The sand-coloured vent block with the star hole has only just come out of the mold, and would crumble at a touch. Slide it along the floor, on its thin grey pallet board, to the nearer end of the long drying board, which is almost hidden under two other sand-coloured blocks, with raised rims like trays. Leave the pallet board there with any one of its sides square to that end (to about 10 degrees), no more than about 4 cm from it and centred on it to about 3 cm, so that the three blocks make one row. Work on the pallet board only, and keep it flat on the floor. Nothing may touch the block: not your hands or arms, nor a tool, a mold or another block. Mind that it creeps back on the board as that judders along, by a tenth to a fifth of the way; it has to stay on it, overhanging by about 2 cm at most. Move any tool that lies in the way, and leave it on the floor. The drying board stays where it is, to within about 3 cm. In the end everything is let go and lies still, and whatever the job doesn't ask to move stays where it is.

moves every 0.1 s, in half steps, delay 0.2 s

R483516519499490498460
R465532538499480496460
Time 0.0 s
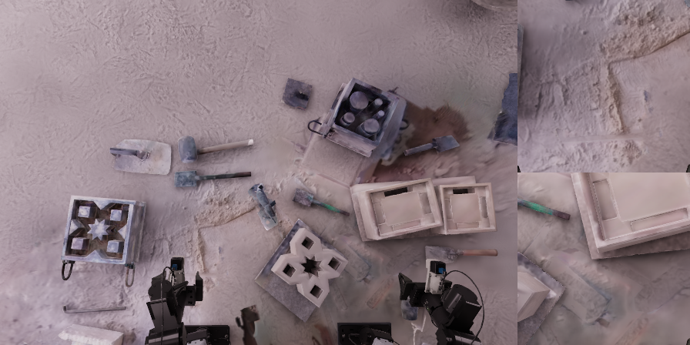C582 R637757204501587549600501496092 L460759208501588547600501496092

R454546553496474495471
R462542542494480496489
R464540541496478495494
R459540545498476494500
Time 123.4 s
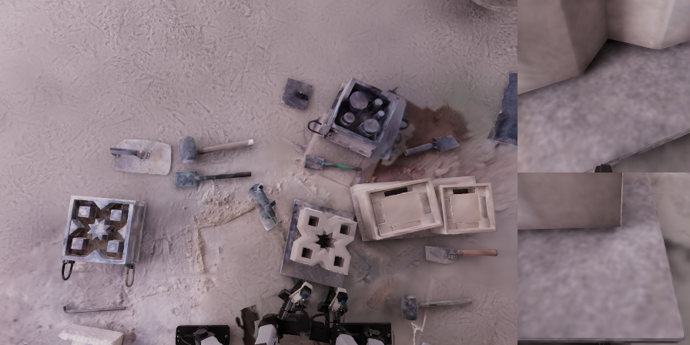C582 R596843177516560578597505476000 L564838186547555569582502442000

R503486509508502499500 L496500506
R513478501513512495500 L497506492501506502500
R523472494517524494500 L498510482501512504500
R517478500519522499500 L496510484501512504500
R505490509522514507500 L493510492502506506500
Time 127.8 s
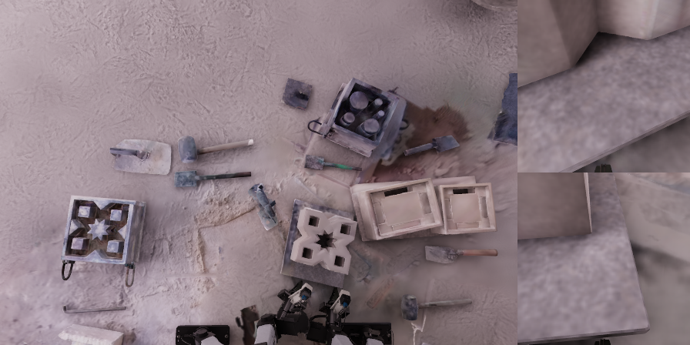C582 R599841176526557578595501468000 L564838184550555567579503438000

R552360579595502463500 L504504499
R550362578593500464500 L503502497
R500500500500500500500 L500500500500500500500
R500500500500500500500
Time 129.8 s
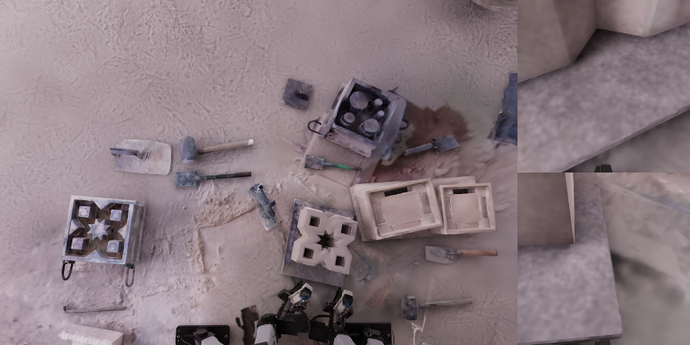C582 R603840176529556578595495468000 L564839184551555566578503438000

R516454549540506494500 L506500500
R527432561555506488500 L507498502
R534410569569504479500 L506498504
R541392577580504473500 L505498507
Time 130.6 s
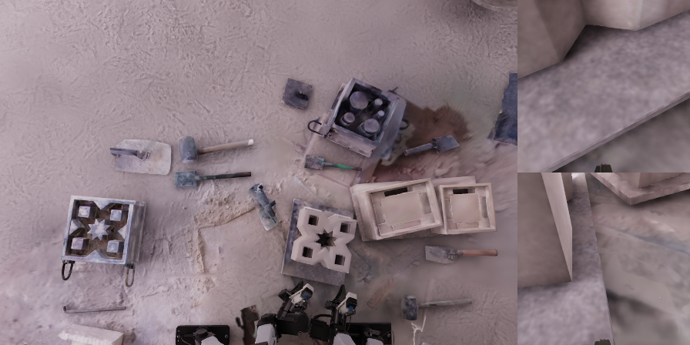C582 R607833182532536587594498466000 L565839183552556564576503436000

R474534493490506529500
R488530490484504514500
R490530489483504513500
R489530487483504513500
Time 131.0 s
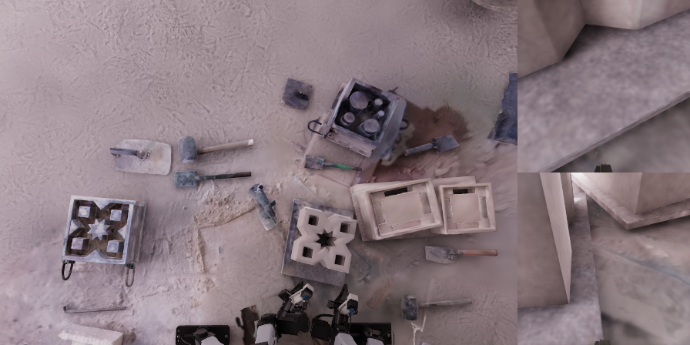C582 R607831182530533589595499468000 L565839183552556564576503436000

R489530487483502511500
R489528487483502511500
R491526488484502508500
R492520490487502505500
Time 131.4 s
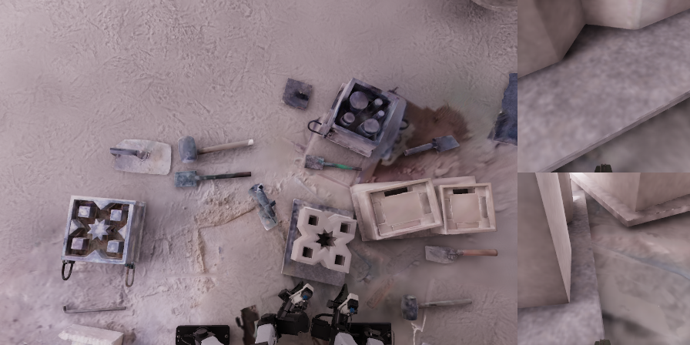C582 R607832182531535589594500467000 L565839183552556564576503436000

R493514492491502505500
R492508496495500504500
R495504498
hold
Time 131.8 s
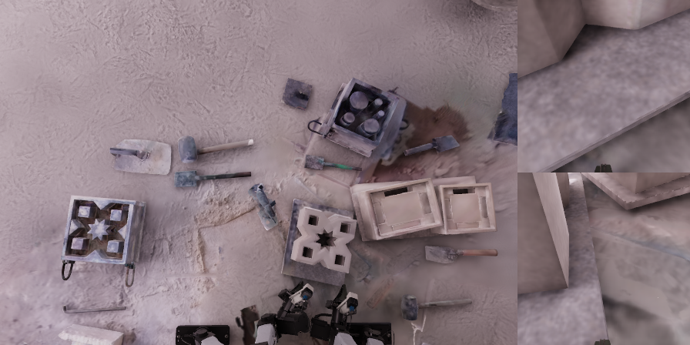C582 R606834181531541586594502466000 L565839183552556564576503436000

hold
hold
hold
hold
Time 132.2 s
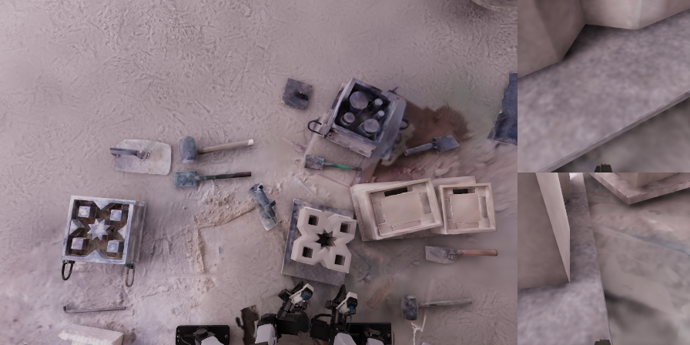C582 R606835180530542586594502466000 L565839183552556564576503436000

R474508488491500505500 L510496498500506500500
R448516474483502513500 L518490498499510498500
R432524465475504520500 L526486497499516498500
R454542468470508528500 L525488497499512498500
R482556475464510528500 L519488499499508498500
R505552490469508515500 L514494503499506498500
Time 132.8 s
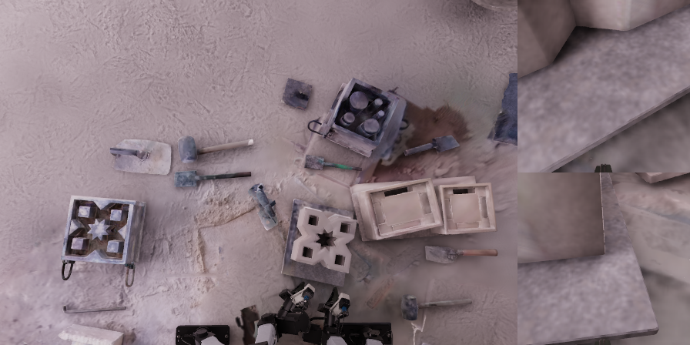C582 R597837177526550583594505467000 L567839183554557562574503433000

R520538503479504501500 L509500507
R525520510487500494500 L511500513
R526514507490500491500 L514500516
R543498512501504485500 L513490540504494494500
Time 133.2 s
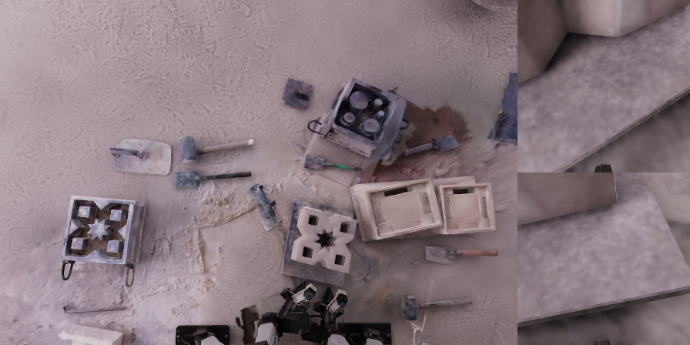C582 R593843177522561576592514463000 L568839183556557561572502431000

R557484522513510483500 L508482561507486491500
R555470529523510481500 L513460576511480483500
R547456534532508482500 L520438595515476477500
R545444541539508479500 L525418614519470472500
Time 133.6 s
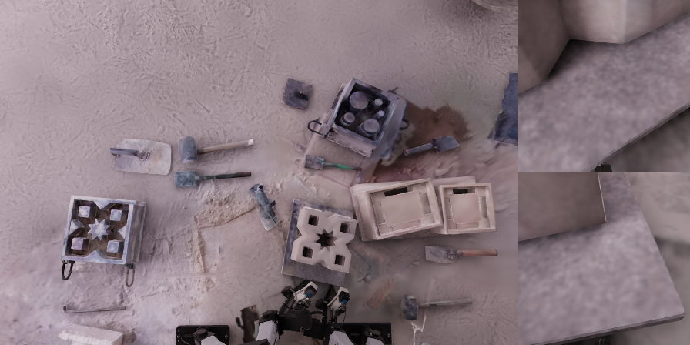C582 R596843179525559577592511462000 L569839185556557561573502431000

R544446539539508479500 L524418613519470472500
R555424550552510474500 L524420613519470472500
R563402562567512467500 L524420613519470472500
R500500500500500500500 L500500500500500500500
R500500500 L500500500
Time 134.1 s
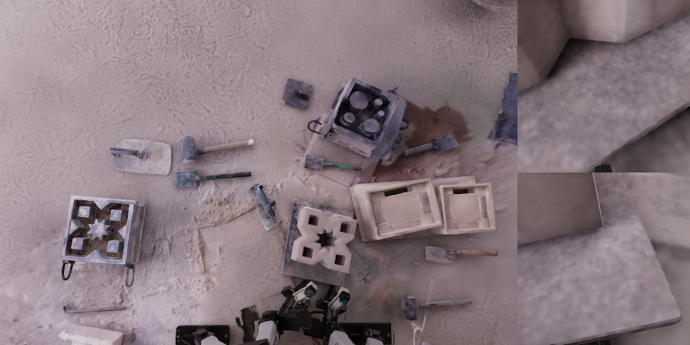C582 R597843179526559577592511461000 L569839185556557560572502431000

R502504499 L503494508
R504504499 L505496502
R504502500 L503496503
L503496503
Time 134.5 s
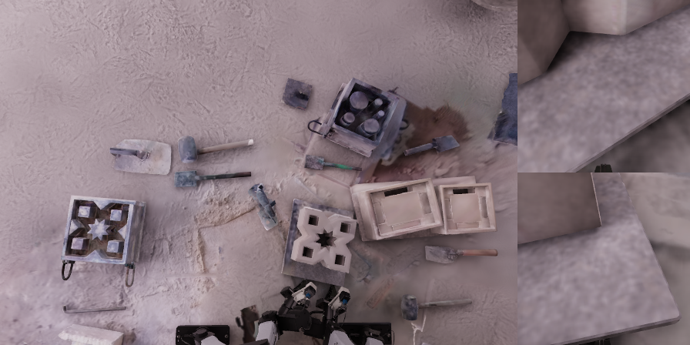C582 R597843179526558577592510461000 L568840184555558560572503431000

L503498503
L503496503
hold
hold
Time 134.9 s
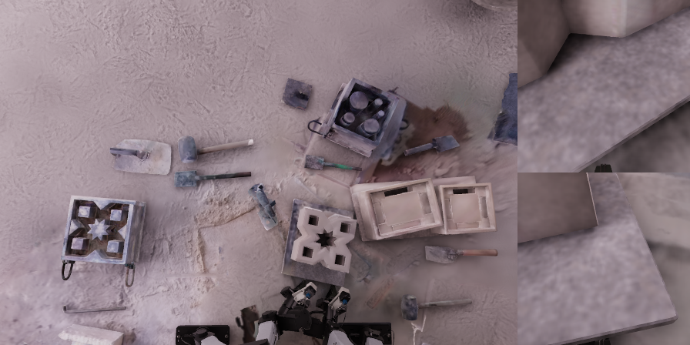C582 R597843179527558577591510461000 L568840185556557560572503431000

hold
hold
R503494503501498491500 L508496504500502500500
R508490505501494485500 L512494509501504497500
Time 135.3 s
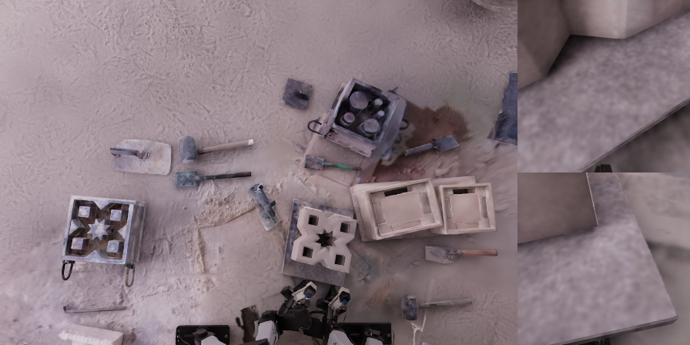C582 R597843179527558577591510461000 L568839185556557560572502431000

R518472519517496481500 L507492519503500497500
R531452533530500476500 L498494529506494498500
R537430544545502473500 L499486539507490495500
R546410556558504468500 L501478549507486491500
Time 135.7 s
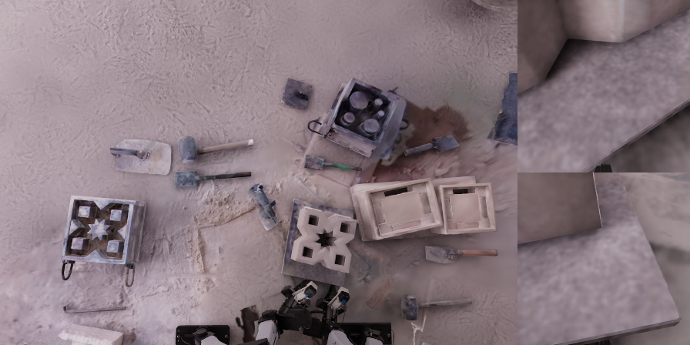C582 R597843179527557577592508462000 L569839185557557560571503430000

R550394560568506464500 L507462572512478485500
R555380567577508461500 L512444596516472479500
R558366570587508459500 L516426618518466474500
R500500500500500500500 L500500500500500500500
